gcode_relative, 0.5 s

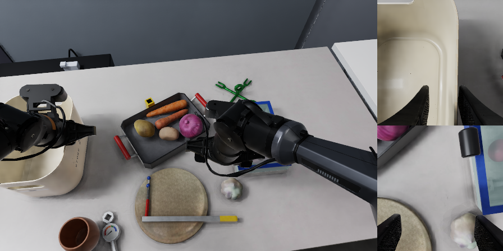R 294 -136 106, 21 2 -98, -24 -97 -7, 72. L 397 218 129, 48 6 -87, -2 -100 -8, 28. Camera 60 -30 639, 53 -7 -85, -14 -99 0

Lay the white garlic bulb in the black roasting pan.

T1 G91 G1 X-38.8 Y-20.8 Z-8.0 A-2.0 B1.3 C9.9 S86.9
T2 G91 G1 X-0.1 Y1.0 Z-0.9 A-0.1 B0.0 C-0.1 S27.8
